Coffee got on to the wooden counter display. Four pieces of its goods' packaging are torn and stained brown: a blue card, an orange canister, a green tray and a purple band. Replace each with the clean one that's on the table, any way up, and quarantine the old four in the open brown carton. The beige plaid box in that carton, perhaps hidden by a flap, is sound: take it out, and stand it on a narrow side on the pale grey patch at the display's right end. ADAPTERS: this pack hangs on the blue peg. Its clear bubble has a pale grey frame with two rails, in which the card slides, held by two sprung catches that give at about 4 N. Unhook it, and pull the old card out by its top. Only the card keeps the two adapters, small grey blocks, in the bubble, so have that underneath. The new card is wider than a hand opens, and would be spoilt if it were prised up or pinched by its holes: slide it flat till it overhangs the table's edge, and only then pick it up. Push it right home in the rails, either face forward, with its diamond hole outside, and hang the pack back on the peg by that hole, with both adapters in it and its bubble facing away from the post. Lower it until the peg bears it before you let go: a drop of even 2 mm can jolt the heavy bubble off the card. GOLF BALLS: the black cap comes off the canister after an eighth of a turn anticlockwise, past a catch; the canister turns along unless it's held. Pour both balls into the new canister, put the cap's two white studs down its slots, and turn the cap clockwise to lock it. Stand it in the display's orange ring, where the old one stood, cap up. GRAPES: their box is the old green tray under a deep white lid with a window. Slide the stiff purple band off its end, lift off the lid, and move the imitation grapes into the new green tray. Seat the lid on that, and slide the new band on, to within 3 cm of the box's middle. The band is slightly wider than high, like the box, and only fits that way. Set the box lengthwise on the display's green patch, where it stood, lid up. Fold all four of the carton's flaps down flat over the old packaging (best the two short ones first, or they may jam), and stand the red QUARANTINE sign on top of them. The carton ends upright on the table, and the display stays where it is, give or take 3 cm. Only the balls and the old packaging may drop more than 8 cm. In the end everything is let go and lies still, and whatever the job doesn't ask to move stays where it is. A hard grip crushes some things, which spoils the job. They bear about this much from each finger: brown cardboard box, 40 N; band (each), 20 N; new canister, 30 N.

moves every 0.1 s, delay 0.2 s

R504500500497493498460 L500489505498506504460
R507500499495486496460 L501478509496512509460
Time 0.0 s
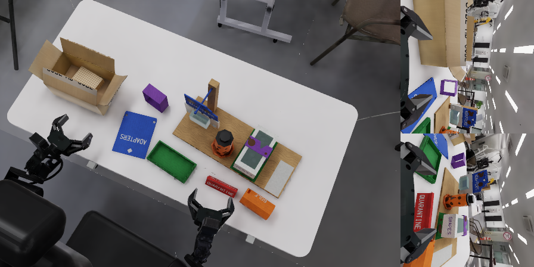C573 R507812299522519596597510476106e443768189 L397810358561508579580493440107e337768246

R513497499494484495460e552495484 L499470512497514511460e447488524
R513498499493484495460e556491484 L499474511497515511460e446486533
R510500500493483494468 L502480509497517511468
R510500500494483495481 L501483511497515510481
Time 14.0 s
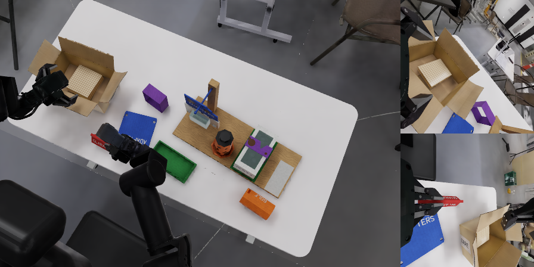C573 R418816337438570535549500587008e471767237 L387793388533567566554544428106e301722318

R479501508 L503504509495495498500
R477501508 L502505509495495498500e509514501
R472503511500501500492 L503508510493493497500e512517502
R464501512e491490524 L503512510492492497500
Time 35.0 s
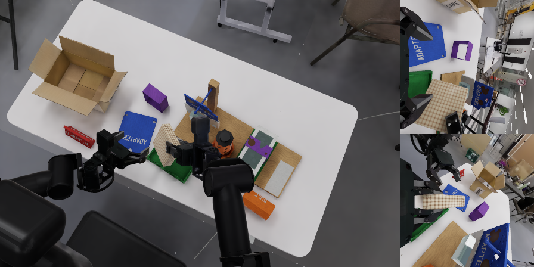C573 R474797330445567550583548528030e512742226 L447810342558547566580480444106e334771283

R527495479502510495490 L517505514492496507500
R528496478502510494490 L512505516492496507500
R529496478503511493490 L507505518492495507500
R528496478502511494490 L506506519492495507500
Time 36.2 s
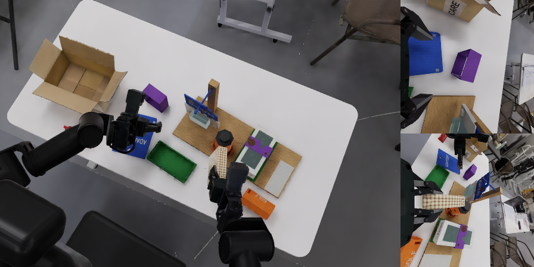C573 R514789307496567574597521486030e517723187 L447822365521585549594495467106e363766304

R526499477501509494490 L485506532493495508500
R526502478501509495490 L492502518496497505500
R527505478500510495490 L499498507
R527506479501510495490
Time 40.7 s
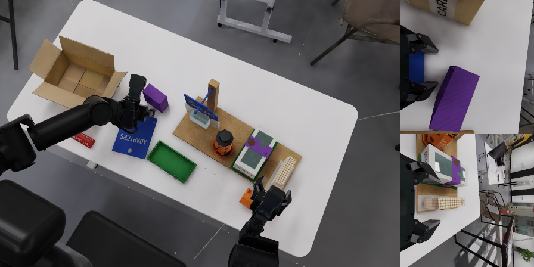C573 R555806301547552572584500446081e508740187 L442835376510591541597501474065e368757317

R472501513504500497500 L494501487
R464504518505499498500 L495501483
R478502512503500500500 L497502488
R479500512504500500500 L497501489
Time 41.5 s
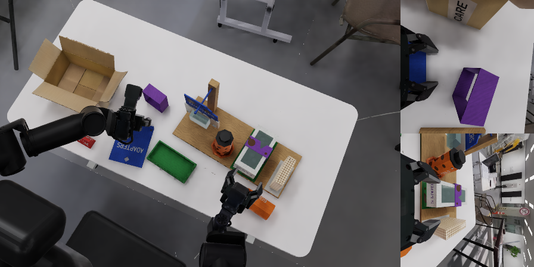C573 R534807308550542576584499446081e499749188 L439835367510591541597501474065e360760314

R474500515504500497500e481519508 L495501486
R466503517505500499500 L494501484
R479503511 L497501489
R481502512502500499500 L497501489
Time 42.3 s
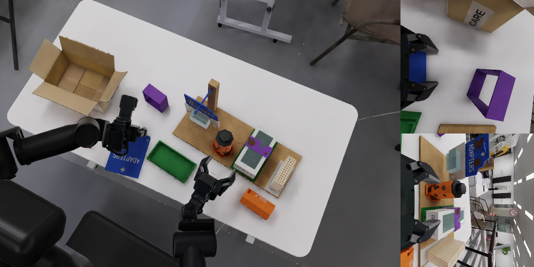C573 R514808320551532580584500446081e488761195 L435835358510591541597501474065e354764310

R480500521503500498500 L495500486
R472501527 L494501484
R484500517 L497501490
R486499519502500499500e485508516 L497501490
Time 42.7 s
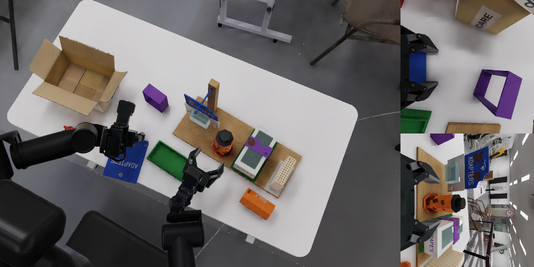C573 R505809327551529581584500446081e482765201 L434835353510591541597501474065e351765308

R483500524e481510522 L496500488
R477500529 L496501486
R487498519 L498501491
R487499520501500500500 L499499496
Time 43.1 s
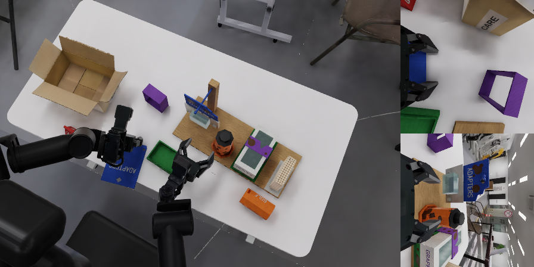C573 R498809336552527581584500446081e476769209 L432835349510591541597501474065e348766306

R484501525 L499497498
R478499531502500499500 L499496497
R487498520 L500498498
R495499508e507497510 L501486501503500499500
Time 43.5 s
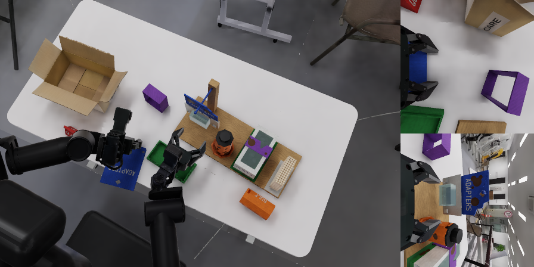C573 R491809345552526581584501446081e472770218 L432834347510591541597501474065e347766305

Re512496504 L501475504505500498500
R502499501 L502478504505500498500
L501483503505500498500
L501484500505500498500
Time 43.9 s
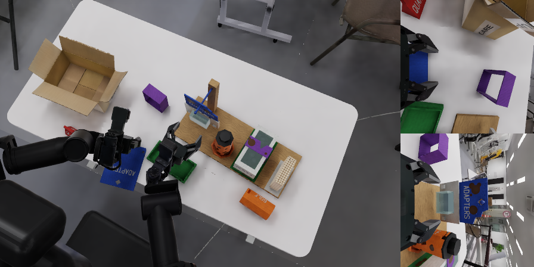C573 R489809349552525582584501446081e472770223 L432827348511588546597501474065e345766305

L500485499504500499500
Re509497503 L500488499503501499500
Re510497503 L500490500503501499500
L500492500503500499500e499503494
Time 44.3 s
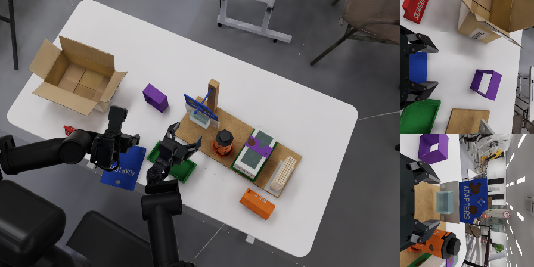C573 R489809349552525582584501446081e473770223 L432822348513585550597500474065e343765305

L501493499e500503493
L501493498502500499500
L501492500
L500495499
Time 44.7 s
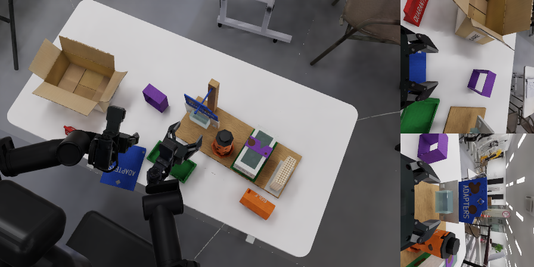C573 R489809349552525582584501446081e474769224 L432818349514583553597500474065e342766304

Re508497503 L500498499
Re507497502
hold
hold
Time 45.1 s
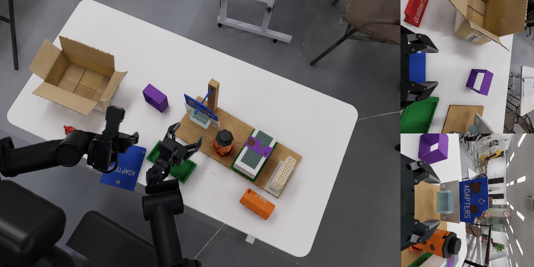C573 R489809349552525582584501446081e476769224 L432817349514583554597500474065e342766304

hold
hold
hold
hold
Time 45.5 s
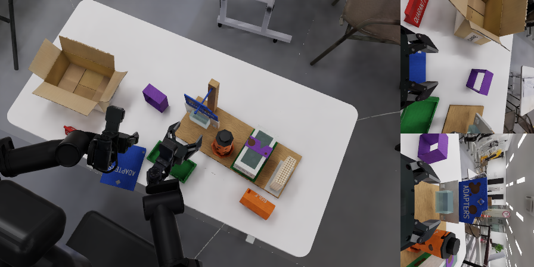C573 R489809349552525582584501446081e476769224 L432817348515583554597500474065e342766304

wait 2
R507502509
R512504516499500500500
R512502516
R509501514
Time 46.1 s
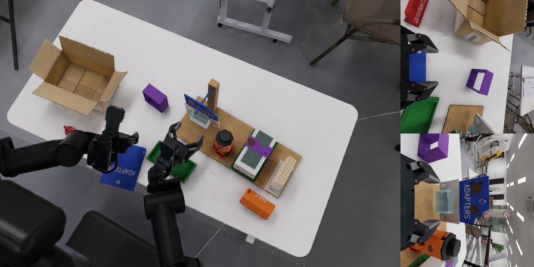C573 R491810351552525582584500446081e476768226 L432817348515583554596500474065e342766304

R507502512
R506501511
R504500508e505496510
R502500506e506495509
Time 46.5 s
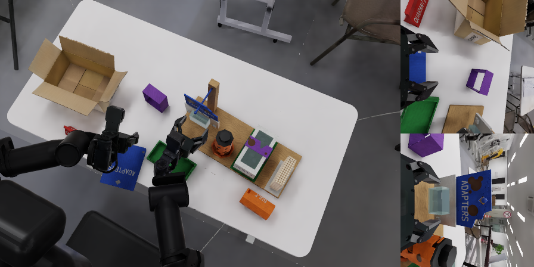C573 R495811356552526581584500446081e476767231 L432817348515583554596500474065e342766304

R502500507
R504502506
R503501507
R502501507
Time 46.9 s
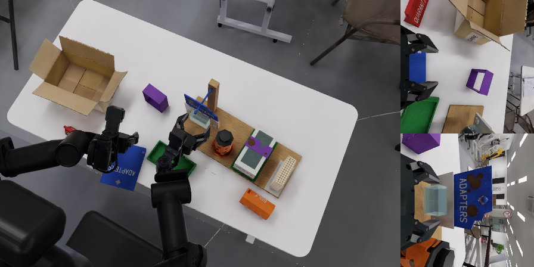C573 R496812358552526581584500446081e477766235 L432817348515583554596500474065e342766304

R501500505
R499499502
hold
hold
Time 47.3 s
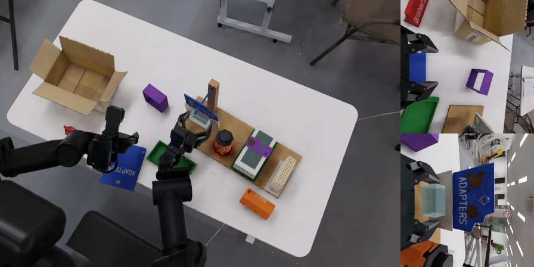C573 R497813360552526581584500446081e477766237 L432817348515583554596500474065e342766304

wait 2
R499499501500500500460
R499500501499500500460
R500500501500500500460
R500499500500500500460
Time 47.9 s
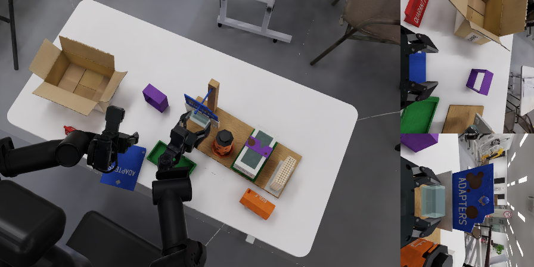C573 R497812360552526581584500446069e476766237 L432817348515583554596500474065e342766304

R500500500500500500460
R500499500500500500460
hold
hold
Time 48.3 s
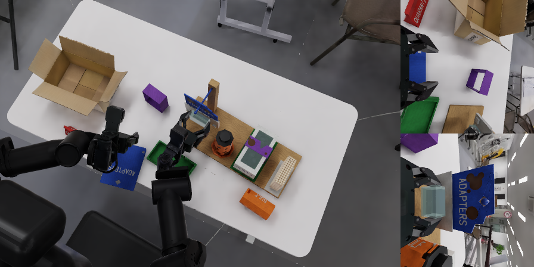C573 R497812360552526581584500446068e476766237 L432817348515583554596500474065e342766304

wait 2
R500497499 L501490500506506500465
R499493498 L501480499511512500465
R494495490 L501476498512514501476
R489499482 L501476498513514501493
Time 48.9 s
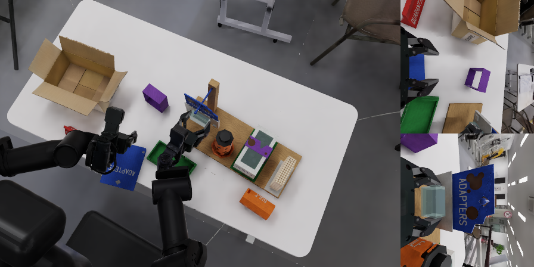C573 R497811360552526581584500446068e477766236 L432814348518579558595502468046e340765304

R485503479 L501476498513515500500
R485503479 L500477497512515501500
R484499479500499498490 L500476499512514501500e484491505
R483495477500500495490 L501476498512514500500e484490505
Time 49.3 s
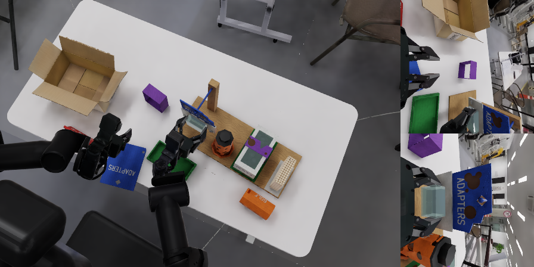C573 R493810354553526581584500446068e478767230 L433804348530568567586510450031e333761308

R483485482502500489490 L500477497511514500500
R484477488503500484490 L500477497512514501500
R485474491503500482490e506498499 L500475499513514501500
R485473492503500482490 L501476498512514501500
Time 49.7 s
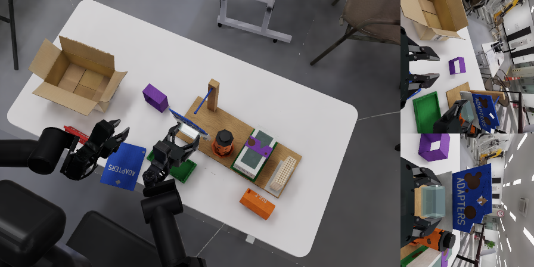C573 R488805346556517581583490445068e479767224 L433794347545556570574521436031e326756311

R486471494503500481490 L500476498512514501500
R486470494503501482490 L500477497512514501500
R486471494503501482490 L500477498512514501500
R487471494503500482490 L500477498512514501500
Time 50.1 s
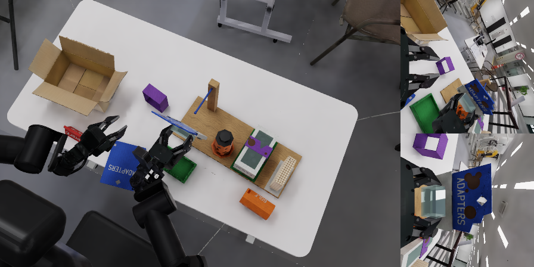C573 R482792342560496580575468442068e482767224 L434782346560542568558535427031e319747316

R489473496503500482490 L500476498513514501500
R490474498504501481490 L500476498512514501500
R491476501503501481490e497501503 L500477498512514501500
R491478503503501482490e496501502 L499476498512514500500
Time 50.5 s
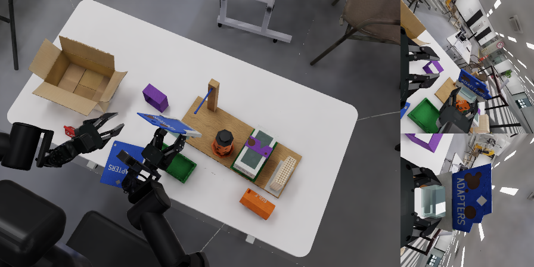C573 R478782340558478579565453440068e483766224 L434774345572532561543548424031e313739319

R493480503503501483490 L499477498512514501500
R494482505503501482490 L499477499512513501500
R496481508503501481490 L500477498512513500500
R496483509503501481490 L499478498512514501500
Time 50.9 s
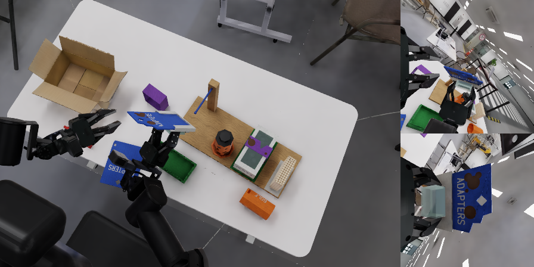C573 R474773341550460577549440437068e483765226 L434764344584522550527562426031e307730320

R496483511504501481490e498499511 L498488501507508501500
R497484512503501481490e498499510 L498497504
R500492507501501490490
R499492506502501491490
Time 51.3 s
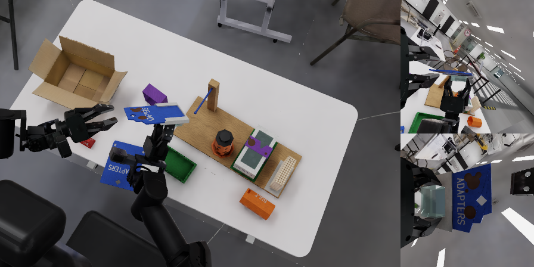C573 R473765345536442573527431433068e484764231 L434757343590517539516571431031e303723320

R497490506502501489490
R498490507502501489490
R499494505501500493490
R499496504501500494490
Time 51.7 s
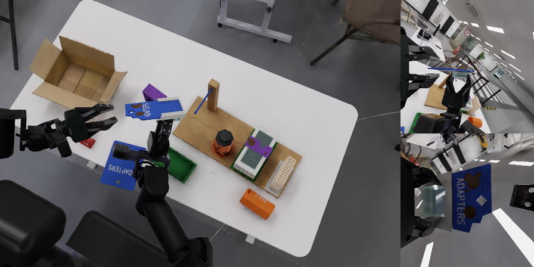C573 R472761347530437572518430431068e485763234 L434757343590517539516571431031e303723320

R498495504501500493490
R499494505501501492490
R499493505501501492490
R499494505501501493490e499500503
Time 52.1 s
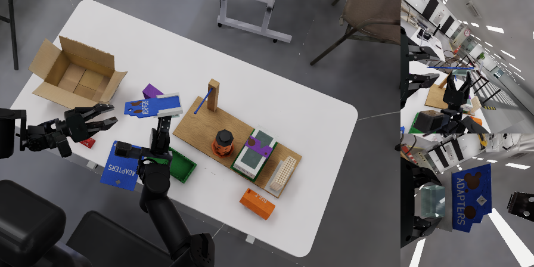C573 R472759348523433571511430430068e486762236 L434757343590517539516571431031e303723320

R499496503501500495490e497501501
hold
R500502500
hold
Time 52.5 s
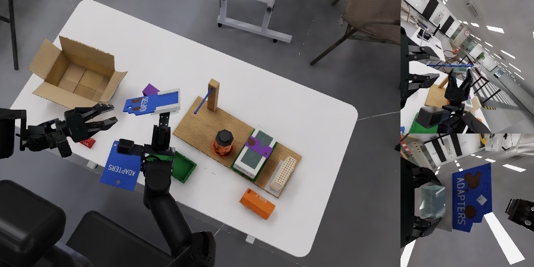C573 R472757350518430569505430429068e486761237 L434757343590517539516571431031e303723320

hold
hold
hold
hold
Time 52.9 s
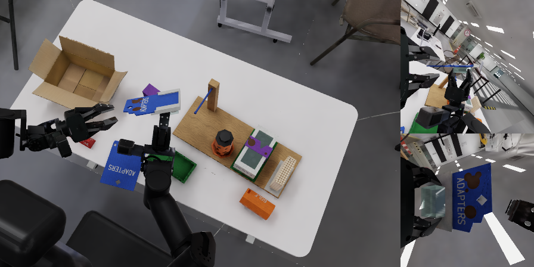C573 R472757350518430570505430429068e486761237 L434757343590517539516571431031e304724320

L510501504
L518501508
L518499508
L515499507
L513500506
L511500505
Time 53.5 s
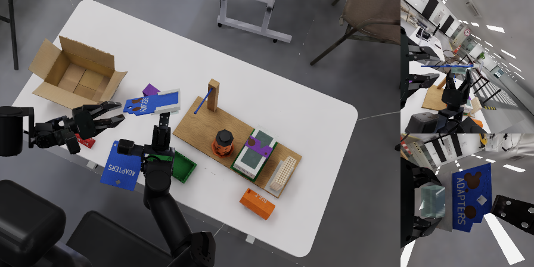C573 R472757350518430570505430429068e486761237 L441758346590517539516571431031e308728322

L507499504
L506500503
L506500503
L507500503
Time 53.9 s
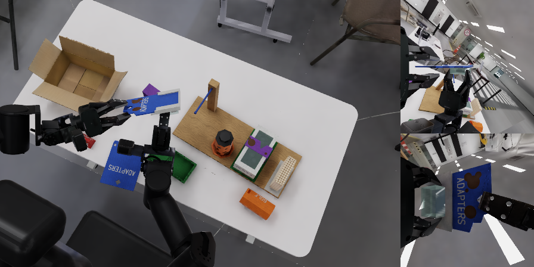C573 R472757350518430570505430429068e486761237 L444758347590517539516571431031e311731323

L507501503
L507501503
L504500502
hold
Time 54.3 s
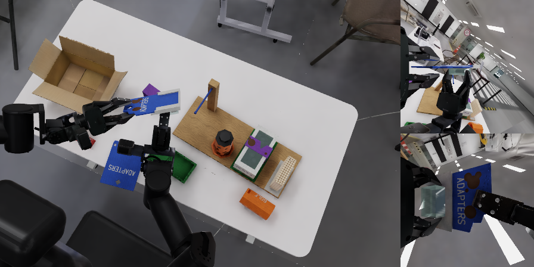C573 R472757350518430570505430429068e486761237 L446758349590517539516571431031e313732324

hold
hold
L500500500500500501469
L500500500500500501469
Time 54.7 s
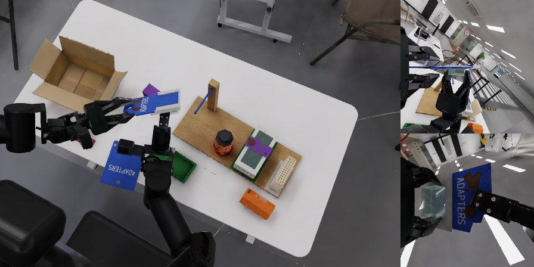C573 R472757350518430570505430429068e486761237 L447758349590517539516571432031e314733324

L500499499500500500482
hold
hold
hold
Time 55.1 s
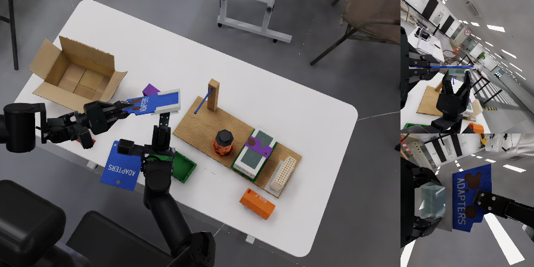C573 R472757350518431570505430429068e486761237 L447758349590518539516571432004e314732324

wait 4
L493501499
L487501498
L477503496
R502500501 L471503495
L468504495
L467504495
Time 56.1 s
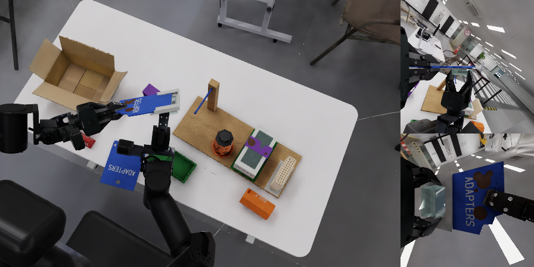C573 R471757350518430570505430429068e486762237 L440758348590517539516571432004e308728322

L467504499502502502496
L467505504504503505496
L474505515508506509496
L483503522510509512496
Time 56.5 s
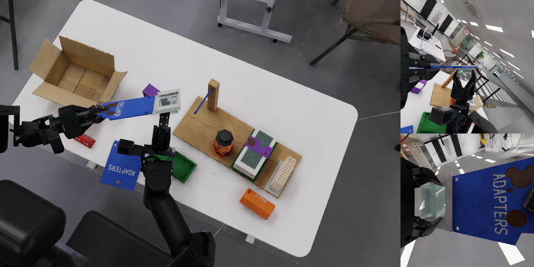C573 R472757350518431570505430429068e486762237 L427759346591518537513572432004e299718318

L487499528512509512496
L487496529513509511496
L487498529512509512496
L487499529512509512496
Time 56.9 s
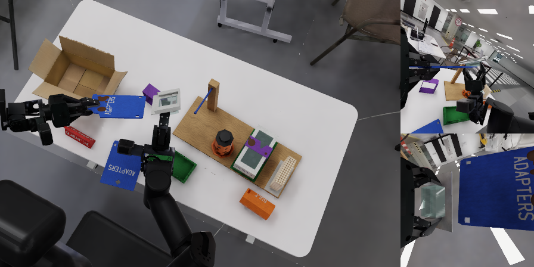C573 R472757350518431570505430429068e486761237 L420761353592529527491581442004e296711316

L488499528512509511496
L488501528512509511496
L489503528512509511496
L488504528512509511496
